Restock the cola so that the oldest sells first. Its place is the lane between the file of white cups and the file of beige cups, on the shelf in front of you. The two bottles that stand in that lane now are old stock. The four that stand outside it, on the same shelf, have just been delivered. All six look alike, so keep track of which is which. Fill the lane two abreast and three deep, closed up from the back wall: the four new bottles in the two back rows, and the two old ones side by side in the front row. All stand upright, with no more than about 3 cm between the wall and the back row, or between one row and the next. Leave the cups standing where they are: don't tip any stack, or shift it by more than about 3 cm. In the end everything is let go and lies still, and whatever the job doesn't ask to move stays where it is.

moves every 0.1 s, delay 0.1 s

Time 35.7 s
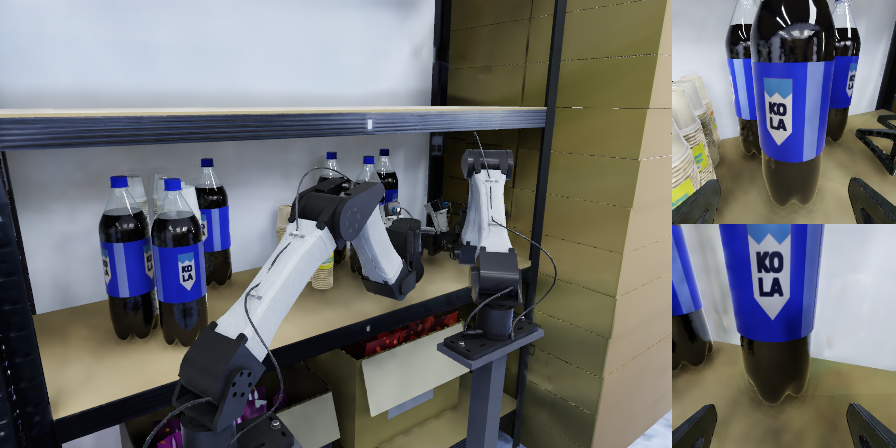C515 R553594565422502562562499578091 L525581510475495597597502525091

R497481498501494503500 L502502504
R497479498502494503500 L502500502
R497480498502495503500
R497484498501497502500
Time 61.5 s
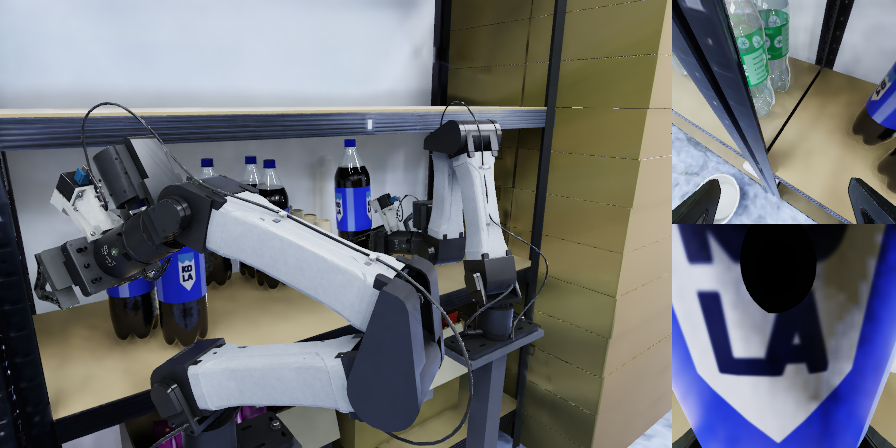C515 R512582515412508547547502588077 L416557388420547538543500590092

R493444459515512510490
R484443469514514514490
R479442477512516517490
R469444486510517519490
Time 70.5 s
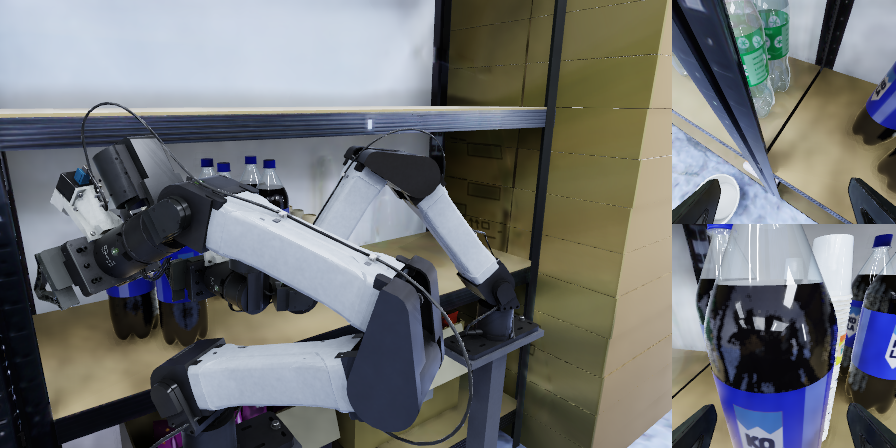C515 R433570443429498570570499571091 L416557388420547538543500590092

R481518510501498496500
R489519506501499496500
R492520503501499496500
R494521503501499495500
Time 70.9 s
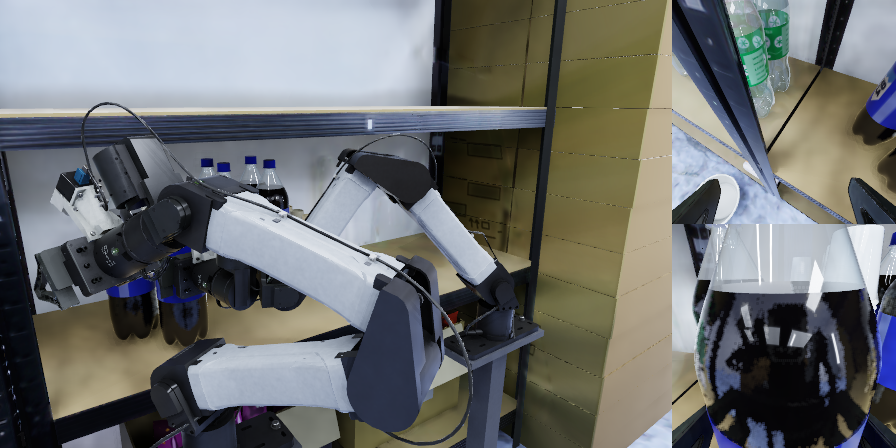C515 R430569444428497569569500572091 L416557388420547538543500590092

R495521504501499495500
R496521504501500495500
R496520504501500496500
R497518504501500496500
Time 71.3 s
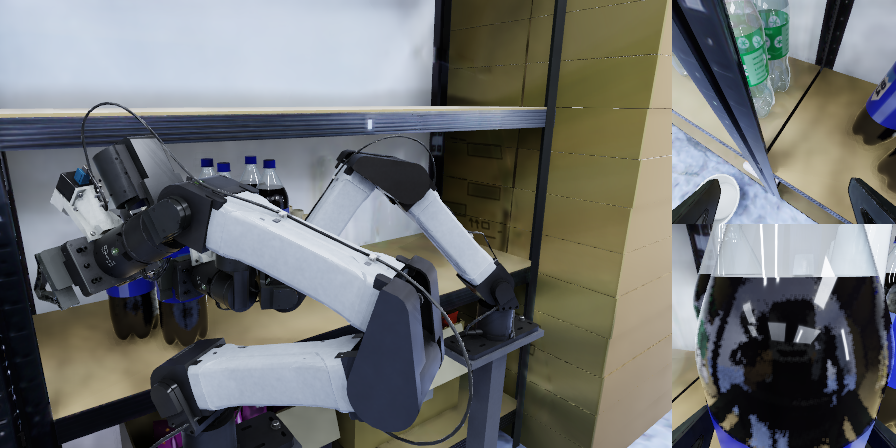C515 R429572445428499569569498572091 L416557388420547538543500590092

R498511503
R499503501
hold
hold
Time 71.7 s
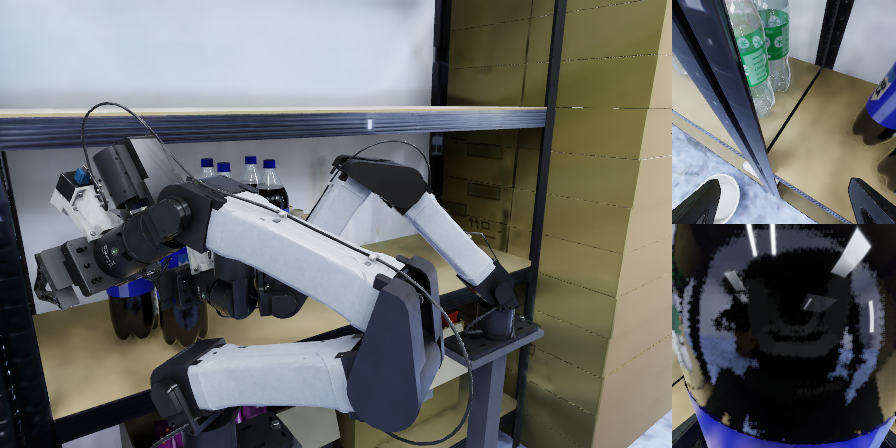C515 R428574445428500569569496572091 L416557388420547538543500590092

hold
R500500500500500500464
R500500500500500500464
R499500498500499500478
R499500497500499500479
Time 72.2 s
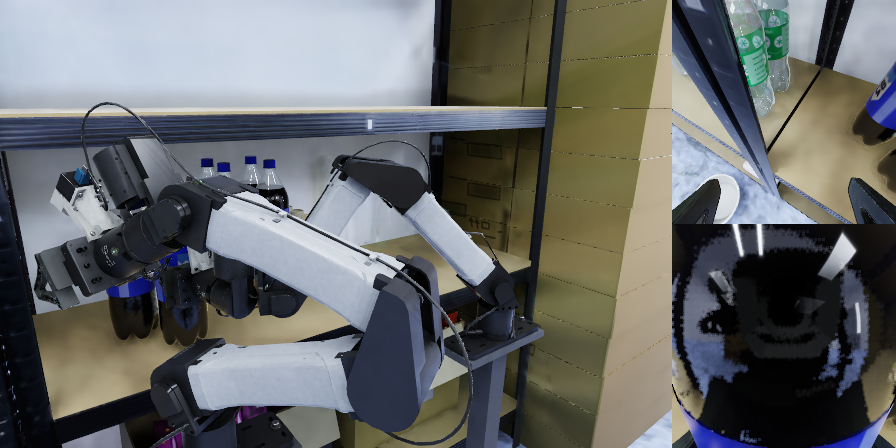C515 R429574446428500570570496572076 L416557388420547538543500590092

R499500498500499500480
R502446499497499514490 L503510510500506499500
R505393500494499528490 L505520521500512499500
R511398504494500524490 L505524532501518500500
R517404507495501520490 L506526538502522501500
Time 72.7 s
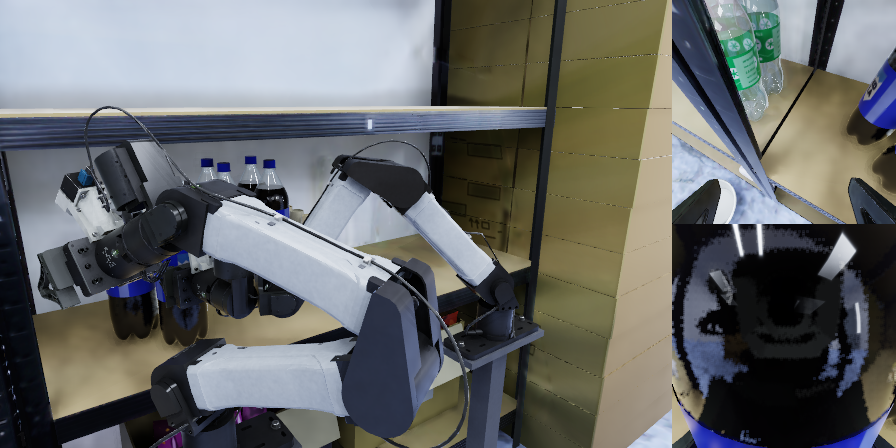C515 R428574446428500569569496572076 L416560393423546546551500586092

R531403514495503521490 L506522540504523503500
R544403521494505523490 L508524541504524502500
R555411532495507523490 L508526542504524502500
R559417540495508523490 L508525544505525502500
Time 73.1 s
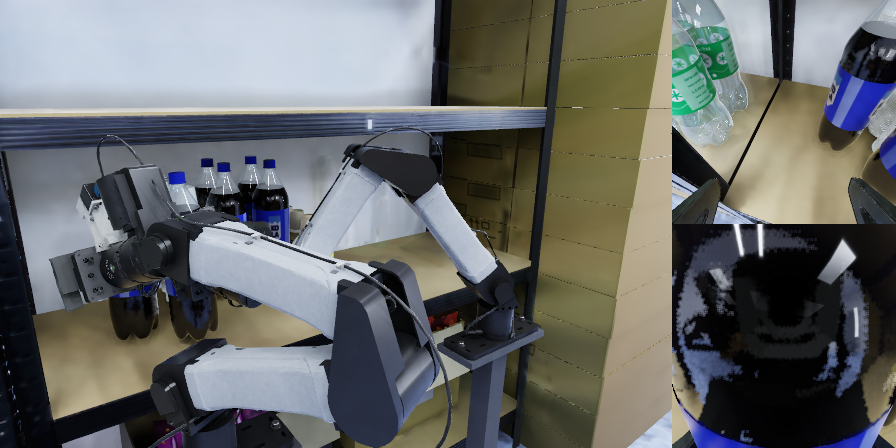C515 R436570448427501568568494573076 L415562406432535564568498573092

R560425548496509522490 L509526543506525502500
R557432550497508521490 L511527542507525501500
R554436550498507521490 L513526538507524500500
R551439548499506521490 L514525536507524499500
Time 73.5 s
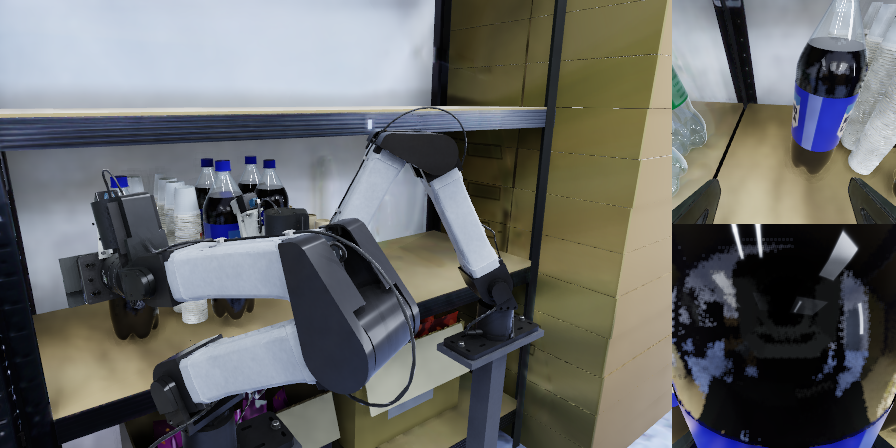C515 R452568465434501575575495566076 L413565420446521581583498556092

R549439547500505521490 L511517530507520500500
R547440546500505520490 L509511526507517500500
R544443544501504520490 L506504517506512501500
R541446541502503521490 L502498510504507502500
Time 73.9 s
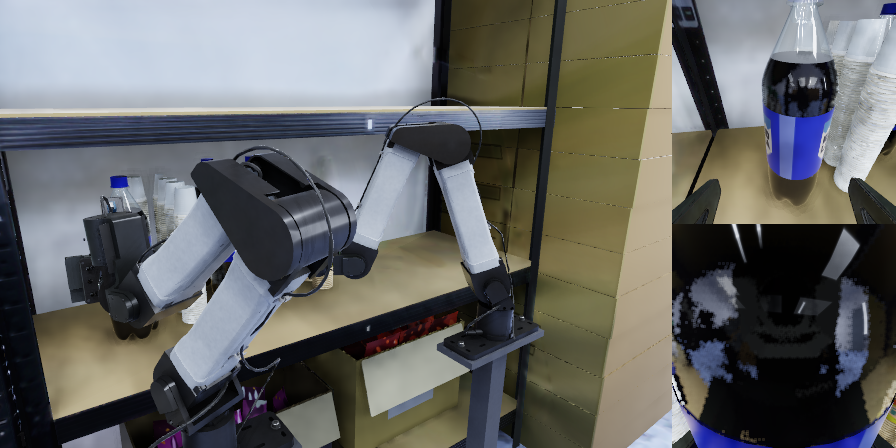C515 R466569483439502579579494561076 L412565429458509591591499542092

R530461532503503519490 L503501504502504501500
R520475525503502515490 L504501501
R511479514502502514490 L504502500
R505487505502501512490 L504503500
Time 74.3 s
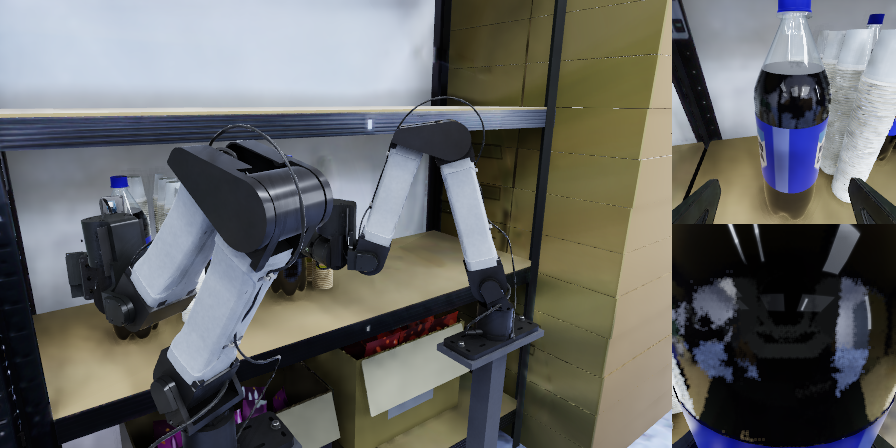C515 R474571494444499583583497556076 L412564430461507592592500540092

R503488499501500509490 L504503500
R502483499501501508490 L504503500
R502490500500501504490 L503503500
R502502500500501500490 L503503499
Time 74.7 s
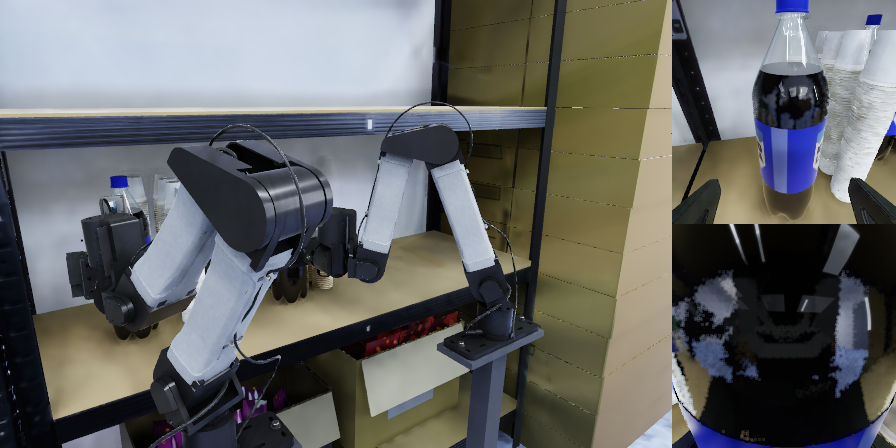C515 R474575494443500582582496557076 L412564430461506592592500539092

R502501500 L502504499
R502500499 L502504499
R502500499 L501502499
R502500500
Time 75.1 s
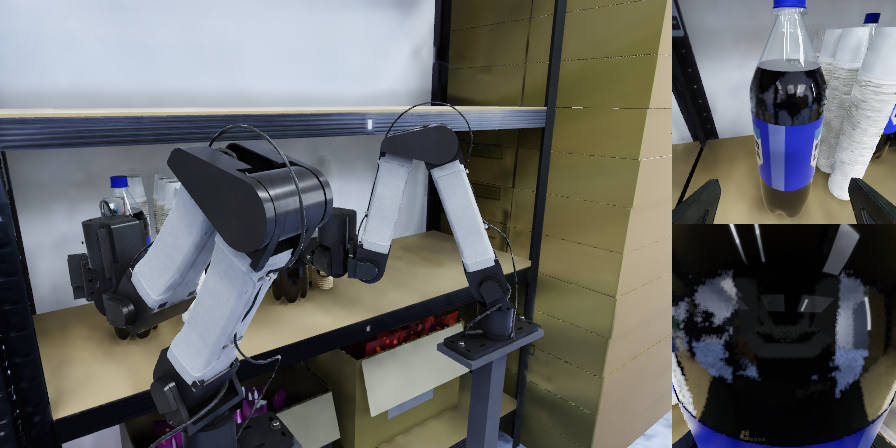C515 R474575494443500582582496557076 L413565430462507592592499538092

R502500499
R502500499
R502500500
R502500500
R502500500
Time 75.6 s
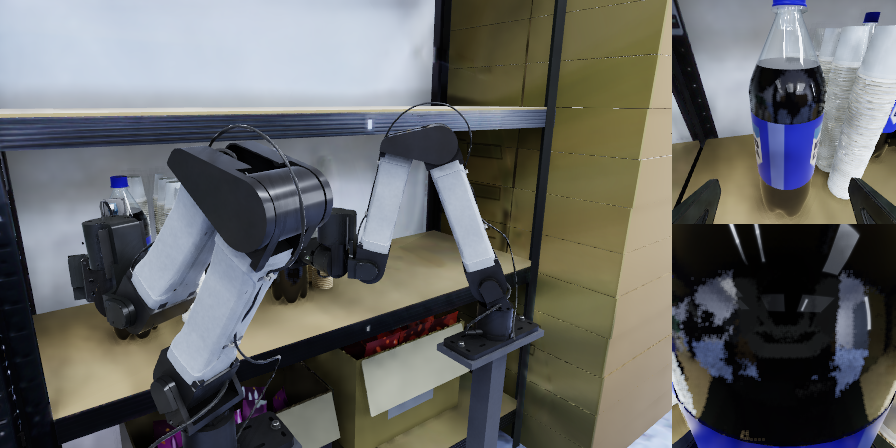C515 R474575494443500582582497556076 L413565430462507592592499538092

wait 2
R501502502500501499517 L490499515501499500500
R501503504500502499517 L481500530502497500500
R505501499500501499513 L476512541503496499500
R509497493 L473514544506495501500
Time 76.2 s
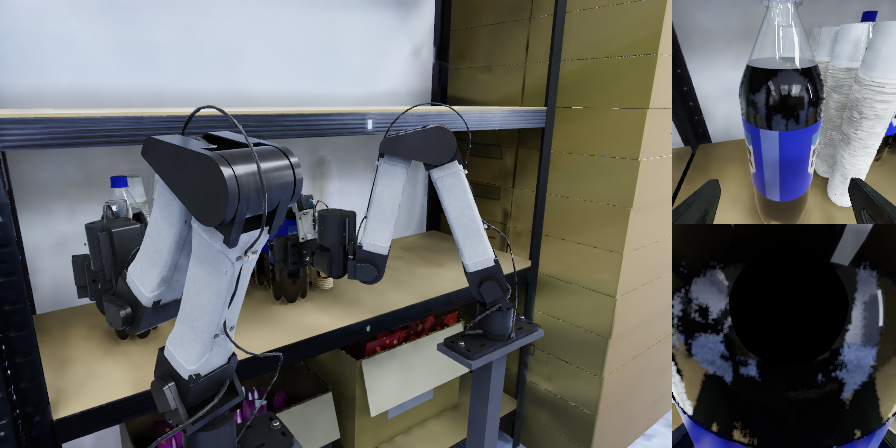C515 R474576494443500582582496556091 L411567437464504593593500536092

R517495485500502501500 L476517541505495500500
R523494479499503501500 L478519539503496499500
R531486473499505503500 L483508531502497500500
R536481470498506504500 L486502524500498500500
